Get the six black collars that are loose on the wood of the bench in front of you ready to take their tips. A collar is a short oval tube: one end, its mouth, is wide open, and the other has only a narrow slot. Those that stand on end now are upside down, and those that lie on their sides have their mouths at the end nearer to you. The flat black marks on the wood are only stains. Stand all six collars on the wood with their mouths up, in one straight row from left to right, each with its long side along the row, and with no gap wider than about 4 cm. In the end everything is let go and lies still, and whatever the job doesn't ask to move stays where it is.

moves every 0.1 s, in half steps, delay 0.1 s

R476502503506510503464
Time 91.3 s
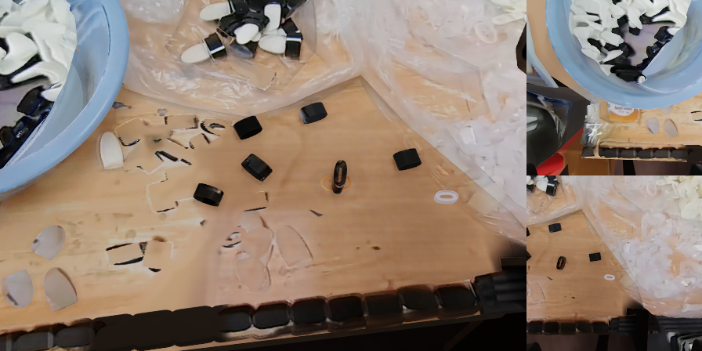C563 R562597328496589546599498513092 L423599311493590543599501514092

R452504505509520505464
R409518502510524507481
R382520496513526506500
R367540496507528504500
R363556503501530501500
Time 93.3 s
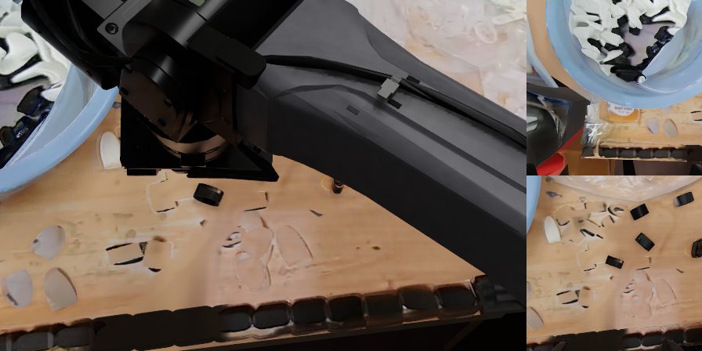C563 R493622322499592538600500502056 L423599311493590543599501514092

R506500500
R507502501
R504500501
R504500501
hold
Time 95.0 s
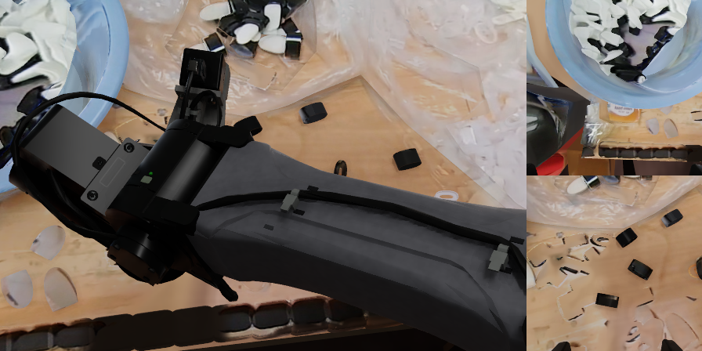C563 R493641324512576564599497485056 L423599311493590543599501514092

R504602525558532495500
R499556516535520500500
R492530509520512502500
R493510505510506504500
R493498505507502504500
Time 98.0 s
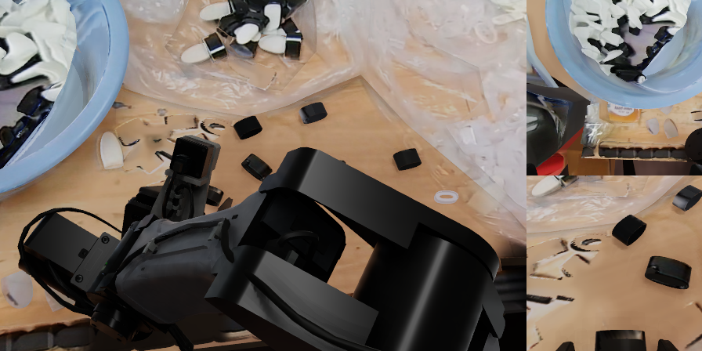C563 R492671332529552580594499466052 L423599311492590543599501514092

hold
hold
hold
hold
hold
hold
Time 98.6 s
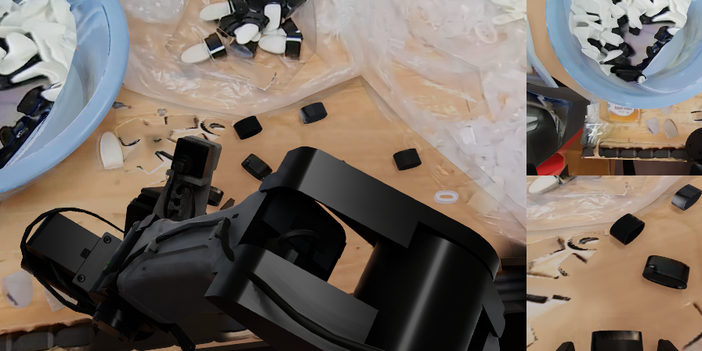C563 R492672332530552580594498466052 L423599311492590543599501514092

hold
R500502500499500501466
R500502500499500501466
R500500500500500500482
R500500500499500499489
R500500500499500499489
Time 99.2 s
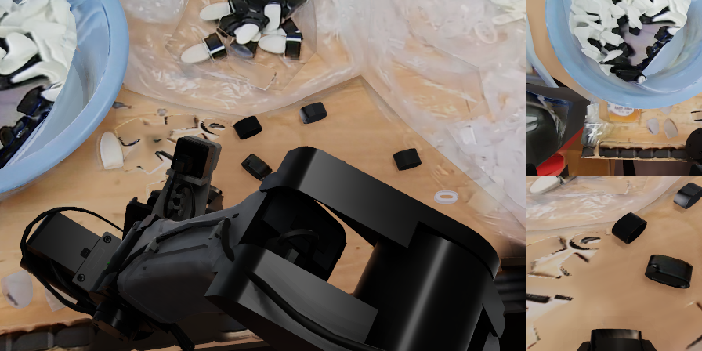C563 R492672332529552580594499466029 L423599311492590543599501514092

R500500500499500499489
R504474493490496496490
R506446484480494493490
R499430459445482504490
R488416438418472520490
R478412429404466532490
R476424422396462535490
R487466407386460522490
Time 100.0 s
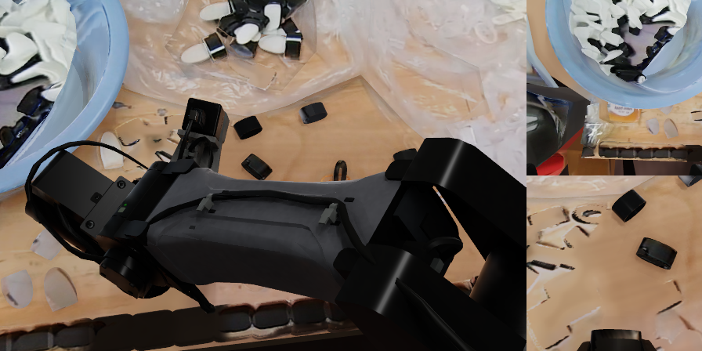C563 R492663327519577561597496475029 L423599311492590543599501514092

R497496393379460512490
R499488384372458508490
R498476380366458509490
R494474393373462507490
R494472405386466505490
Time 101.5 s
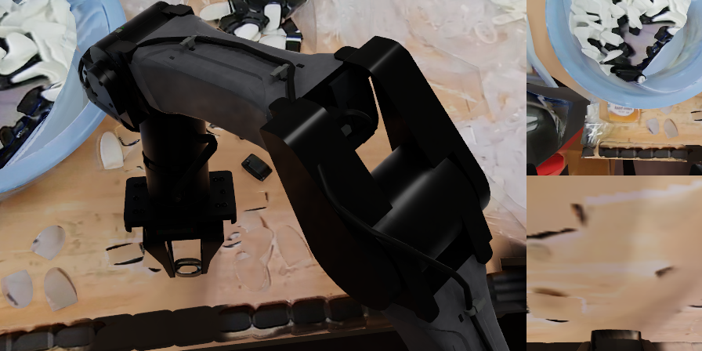C563 R488670311505591458599500511029 L423599311492590543599501514092

hold
R501498496
R501498496
R500498497
hold
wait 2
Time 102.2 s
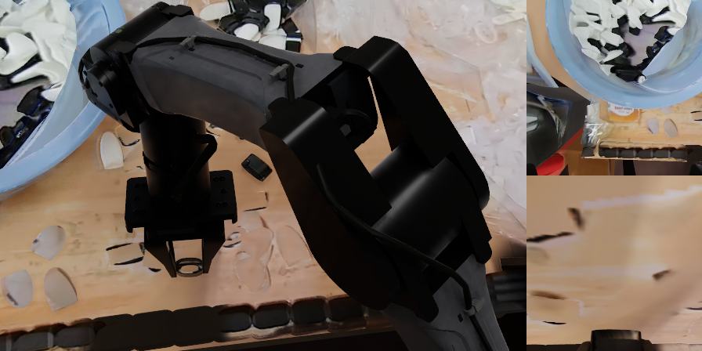C563 R489670311506591459599499512029 L423599311492590543599501514092

R500496497
R501496499
R503504497
R504512496496502499490
R504512496496500499514
R503510494497500500512
R501506496497500500508
R501504496
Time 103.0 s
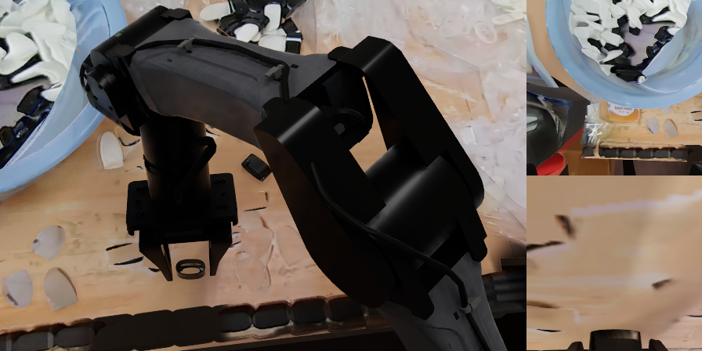C563 R489671311507590458599498512041 L423599311492590543599501514092

R501504496
R501504496
R497466503504502501500
R496428510509506502500
R491412551546526506500
R488402594583546513500
R495408611611562514500
R495420619623570516500
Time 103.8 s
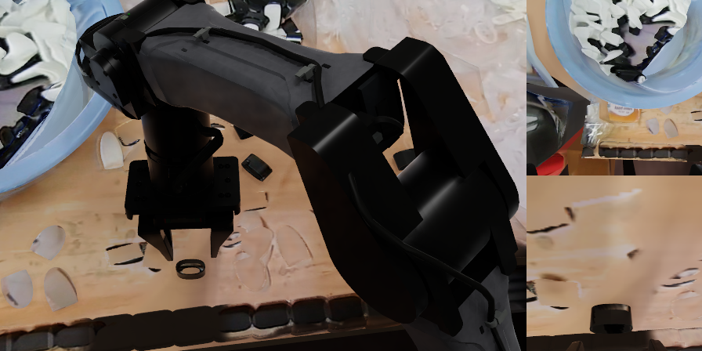C563 R490663316504596473600497503041 L423599311492590543599501514092

R502444615624574509515
R504458609622574505515
R517474601624576491509
R529480599626580482500
R532466593625574475500
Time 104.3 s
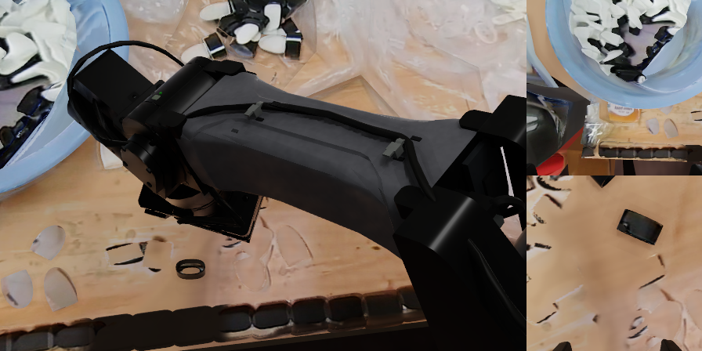C563 R495661326512595528596497471055 L423599311492590543599501514092

R536460583617568468500
R535470566597554464500
R524464557583542464500
R516480533548526476500
R511504512519516488500
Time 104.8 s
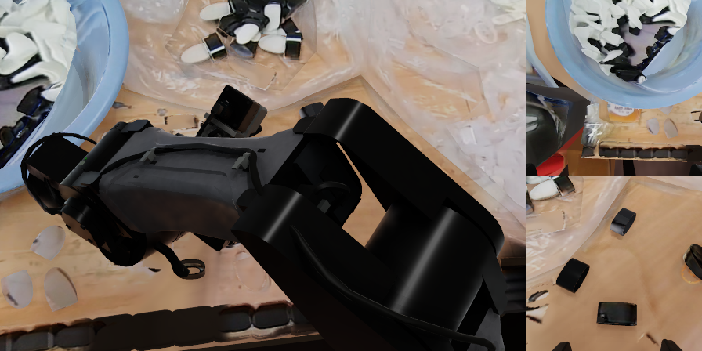C563 R501664337549561562579497439056 L423599311492590543599501514092

R508500500508508497500
R500490503508504500500
R496486504510502501500
R495486506511502502500
R493486507510502504500
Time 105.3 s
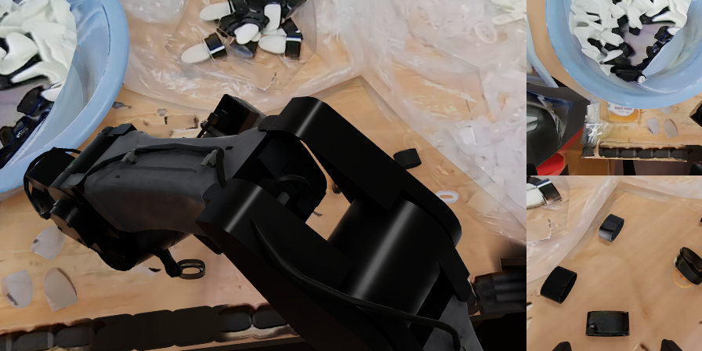C563 R503666337557554561576495435056 L423599311492590543599501514092

R493486507510502504500
R495488506509500502500
R497490506508500500500
R499492504
R499494501
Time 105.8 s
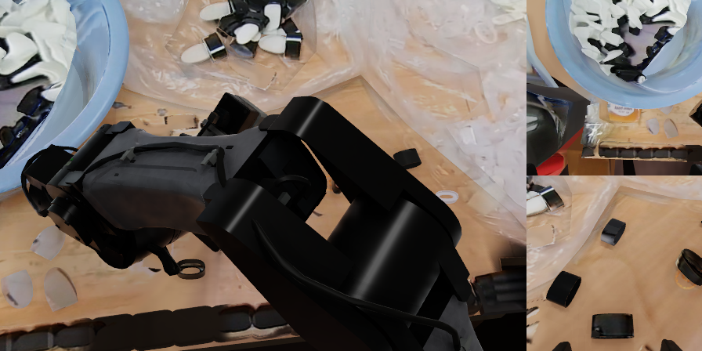C563 R503665338557553563575498434056 L423599311492590543599501514092

R497496500
hold
hold
hold
hold
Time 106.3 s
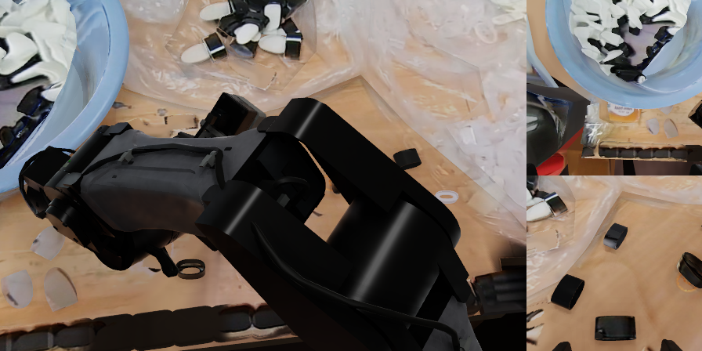C563 R502664338557552564575499434056 L423599311492590543599501514092

hold
R506512508
R511522515
R515536522
R520546526
R522546523
R521542519
R512528514
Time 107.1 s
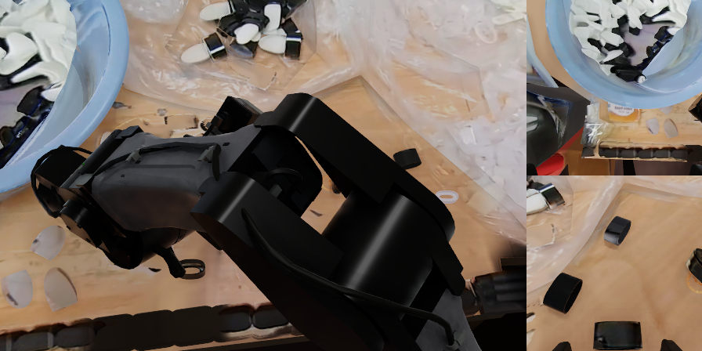C563 R504668340557552564575499434056 L423599311492590543599501514092

R510518509
R512514508
R513512506
R513512506
R514512505499500499494
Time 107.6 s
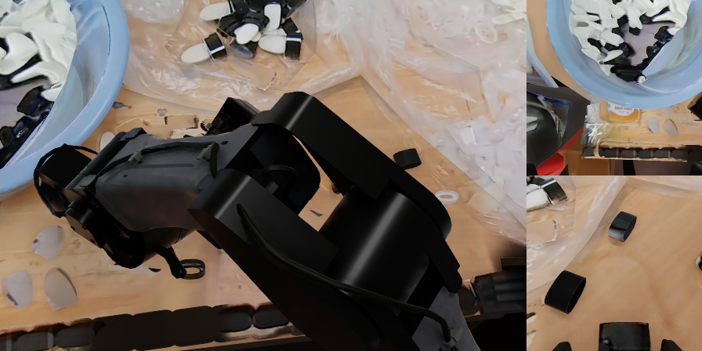C563 R503670341556552564576500435056 L423599311492590543599501514092

R512510505499500499494
R507506504
hold
hold
hold
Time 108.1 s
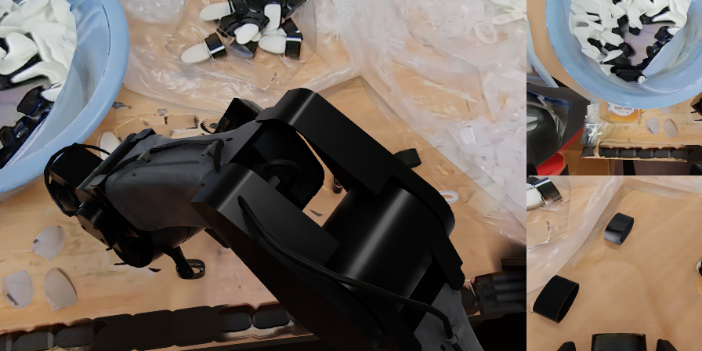C563 R505672342557551565576499435050 L423599311492590543599501514092

R500502497499500501470
R500502497499500501470
R500500497497500503484
R500500497496500502489
R500500497496500502489
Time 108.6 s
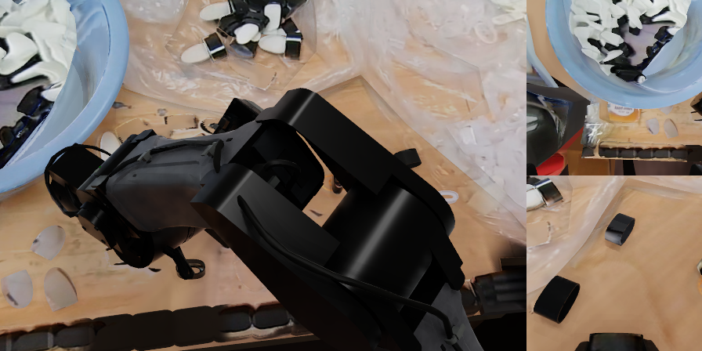C563 R505672342556551565576499435032 L423599311492590543599501514092

R500500497497500503489
R498468496493498502490
R497436497489496503490
R500428494474480523490
R502422491464464540490
R530430481450446552490
R540446477444432557490
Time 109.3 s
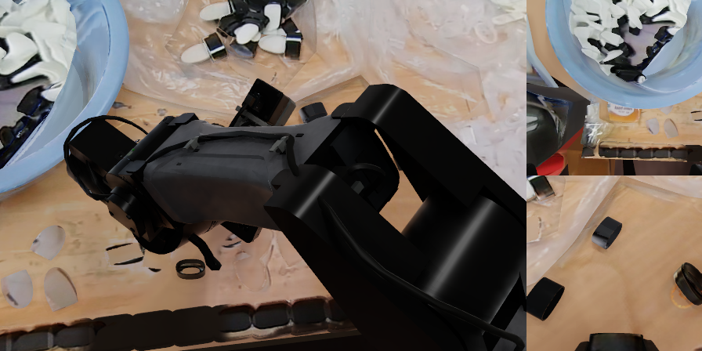C563 R510665339546566559581495442032 L423599311492590543599501514092

R564472450429426549490
R575488428419422543490
R574482427418420537490
R574474424420420535490
R583482413408420530490
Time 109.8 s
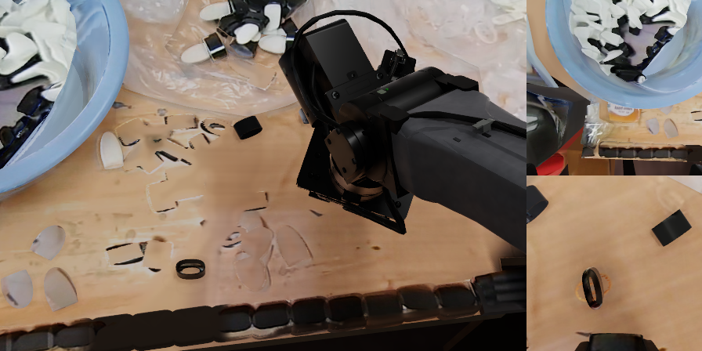C563 R533660330510595528595499470032 L423599311492590543599501514092

R592482413401420529490
R587492433408428519490
R585506439416434510490
R551530468451454504490
R525550499482472500490
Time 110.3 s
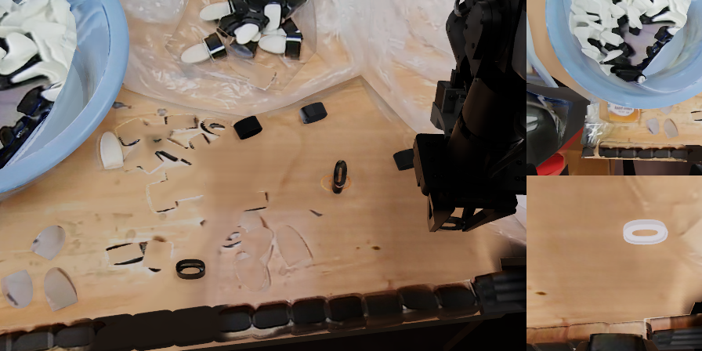C563 R554661321498598478600502500032 L423599311492590543599501514092

R512546508497486495490
R510540507500494492490
R507524507501498493490
R505512507503498494490
R502506507
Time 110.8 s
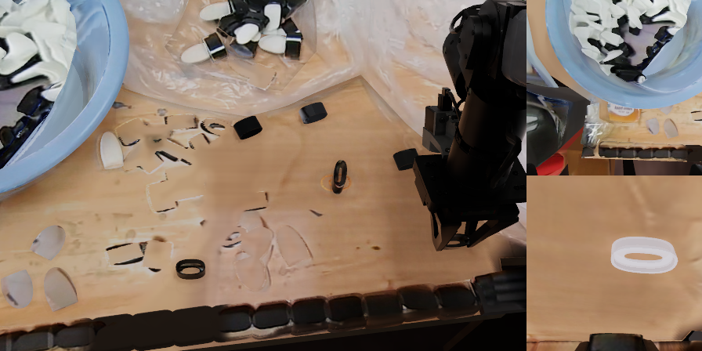C563 R557669319502595469599502511032 L423599311492590543599501514092

R500504506
R500502506
R499502504
hold
hold
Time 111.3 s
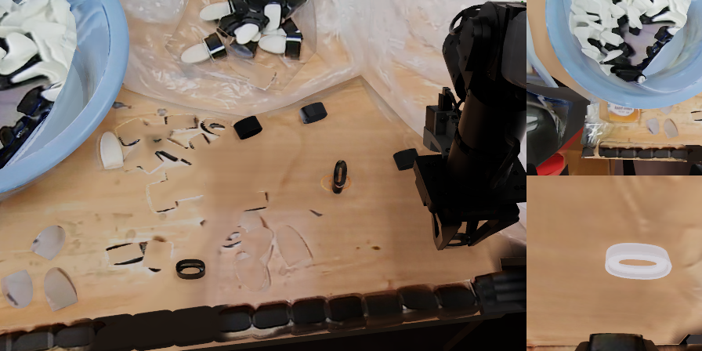C563 R558669320503595470599501512032 L423599311492590543599501514092

hold
R499498504
R499498504
R499498504
R499498504
R500506500496500499490
R498516496491500498490
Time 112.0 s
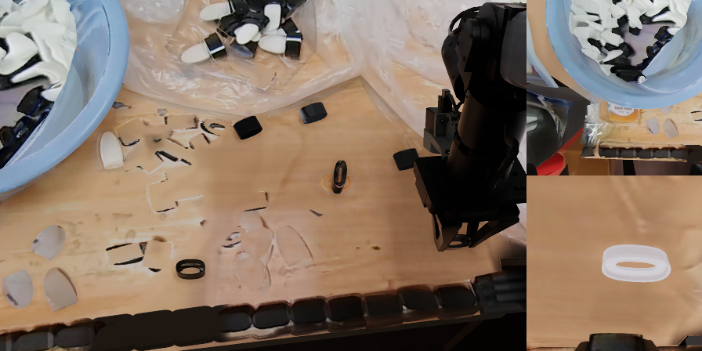C563 R558670320503595469599500512032 L423599311492590543599501514092

R498514496493500499514
R498506496496502499512
R499502499497502500509
hold
hold
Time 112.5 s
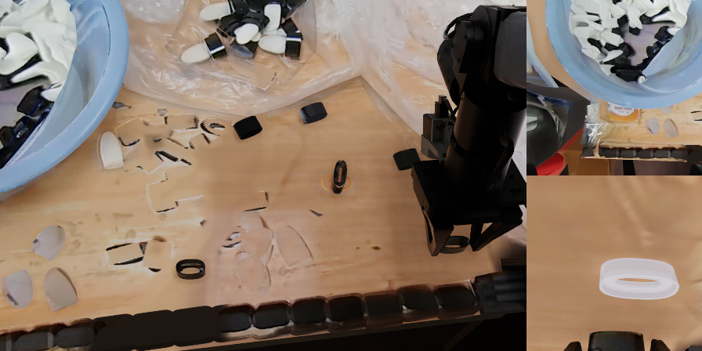C563 R558672319504594466599500512043 L423599311492590543599501514092

hold
R497462503504500501500
R496426504506500503500
R487414545543496506500
R476410581580490513500
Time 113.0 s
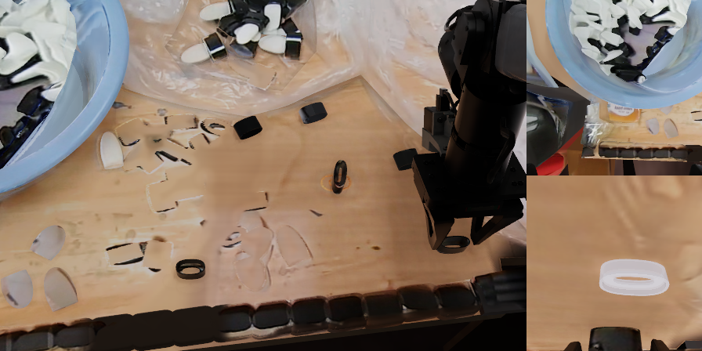C563 R558670321504594467599500512043 L423599311492590543599501514092

R467416602610486518500
R462430617624482520500
R461446615624480523505
R461444618627476523505
R462436614627476523500
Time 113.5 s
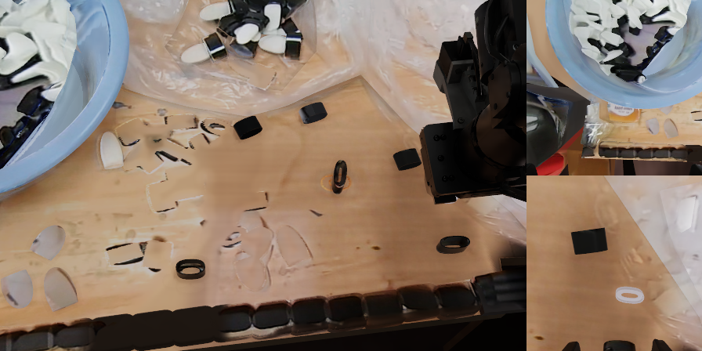C563 R555658333497596526599499516046 L423599311492590543599501514092

R465422608631476521500
R468424595617478519500
R476428581603482517500
R484440566580486513500
R488458549561488509500
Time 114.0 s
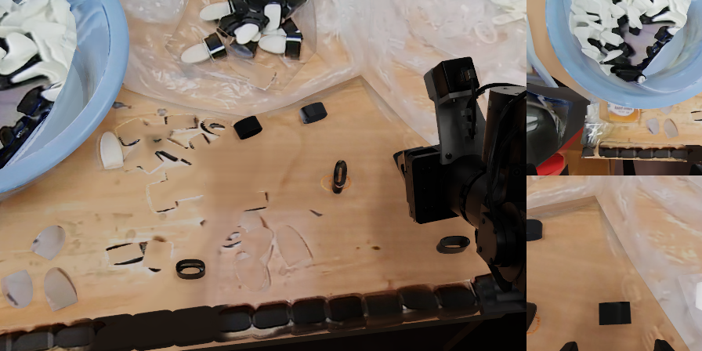C563 R549661341483570569597500523048 L423599311492590543599501514092

R494496516530492505500
R498526485506494503500
R499512486504496501500
R500498494509496502500
R500488503511496502500
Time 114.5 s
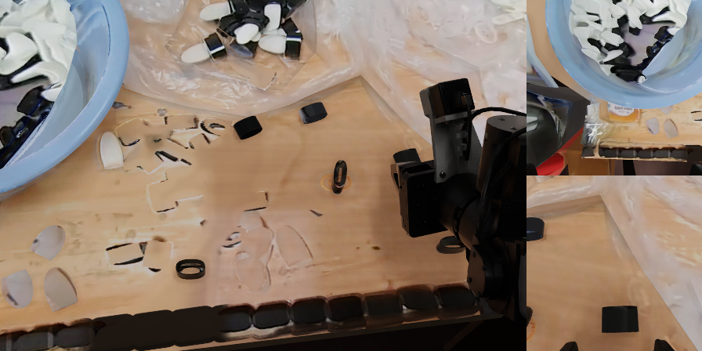C563 R549666340481566573597501525048 L423599311492590543599501514092

R499486504511496502500
R500484506513496501500
R499484507513496501500
R499482507513496501500
R496480510513496501500
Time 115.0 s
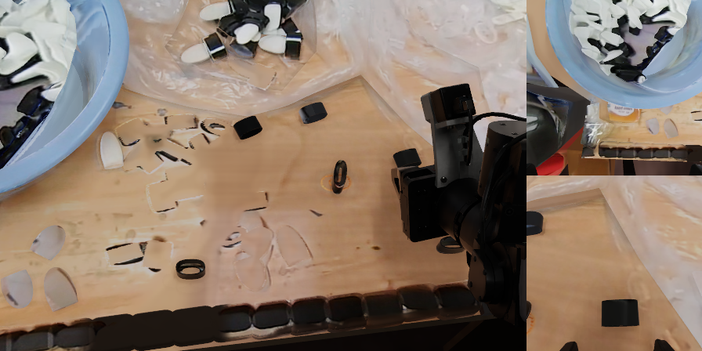C563 R549666339480566572597502525048 L423599311492590543599501514092

R499482510511496499500
R499484507508496500500
R500490506
R499494501
R500496500
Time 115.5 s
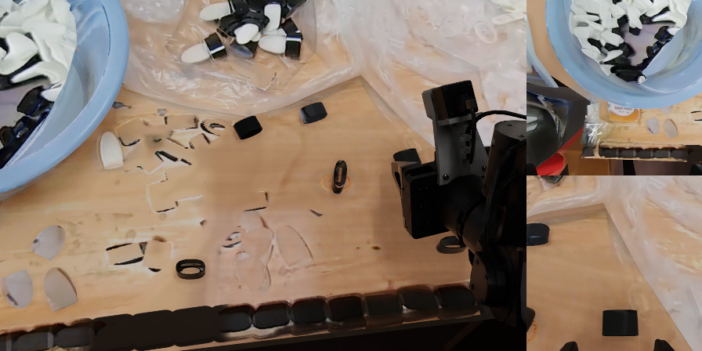C563 R549665340478562575596501527048 L423599311492590543599501514092

hold
hold
hold
hold
hold
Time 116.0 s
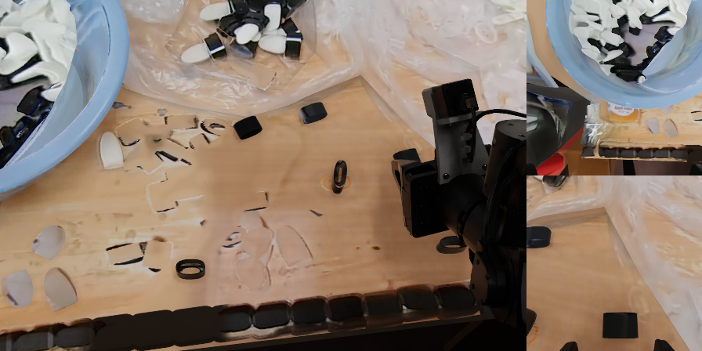C563 R549664341478562576596501527048 L423599311492590543599501514092

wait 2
R499514507
R497522516
R494536524
R493546532
R493532532
R496516534506502500500
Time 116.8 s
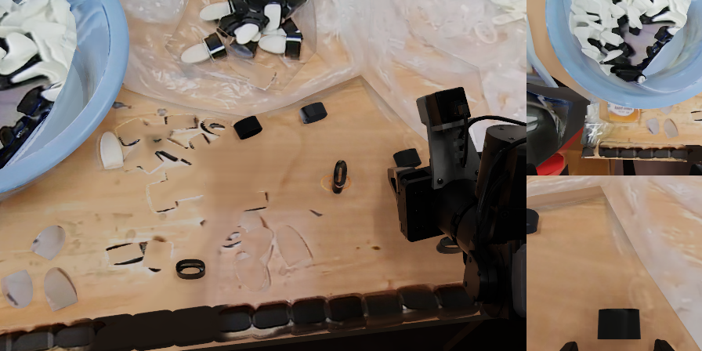C563 R549671341478565573596502527048 L423599311492590543599501514092

R496496531508502500500
R496496526506502500500
R496498523
R495498520
R495500520
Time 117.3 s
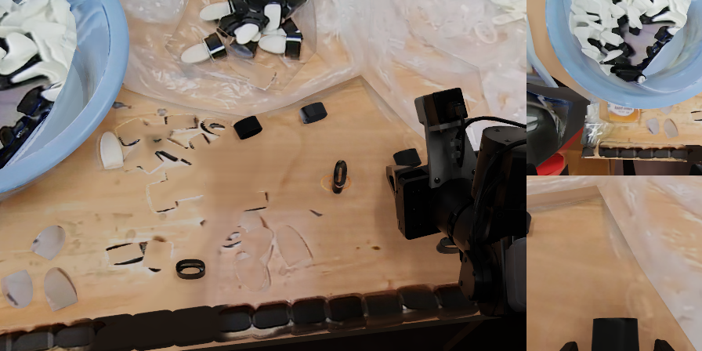C563 R549672343478563575596501527048 L423599311492590543599501514092

R495500520
R497498516
R499498510
R502500504
hold
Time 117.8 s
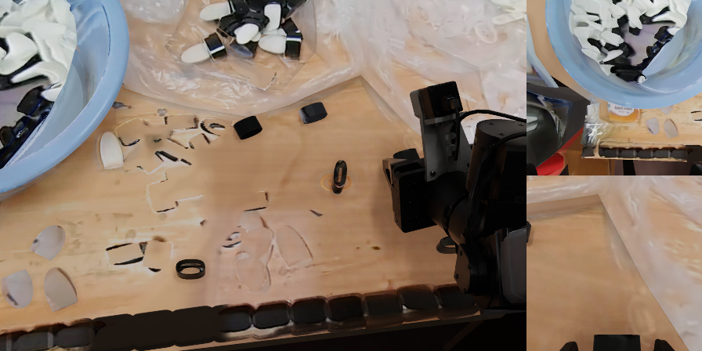C563 R548672345479562575596500527048 L423599311492590543599501514092

R501500501500502500467
R500500500500500500467
R500500500500500500483
R500500500500500500489
R500500500500500500489
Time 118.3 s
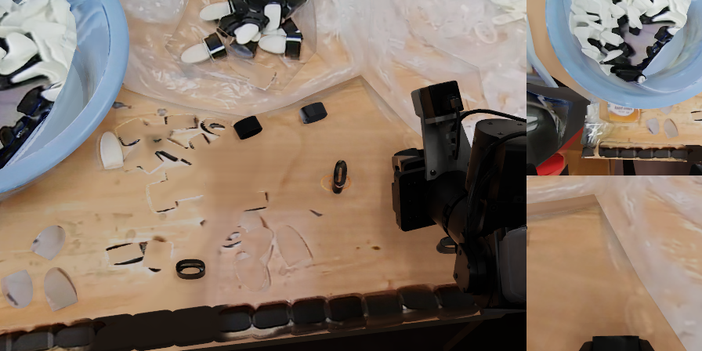C563 R548672345479562575596500526027 L423599311492590543599501514092

R500500500500500500489
R501494484489500501490
R501488466479502500490
R506478449464504495490
R508472434454508488490
R509482422440508483490
R509498403427510483490
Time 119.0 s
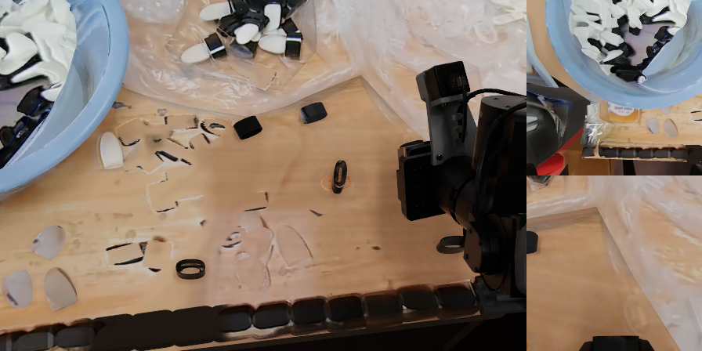C563 R548665344481567572597500525027 L423599311492590543599501514092

R513522377407512478490
R515534358392512476490
R514522346384512474490
R517516338377514473490
R516500326365516470490
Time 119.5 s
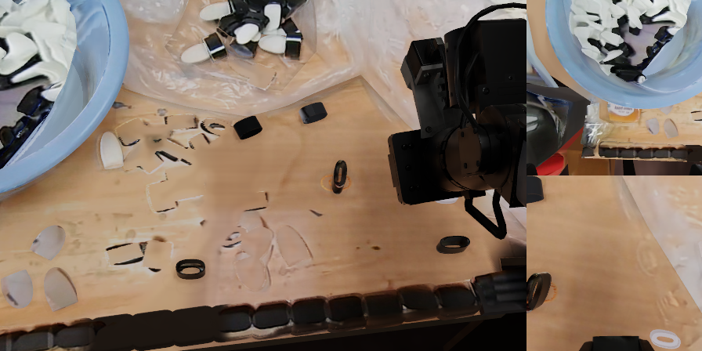C563 R547660336491591541598500521027 L423599311492590543599501514092

R516480318358516469490
R508482335364516475490
R505484348371514479490
R503510377403512485490
R501528406430508494490
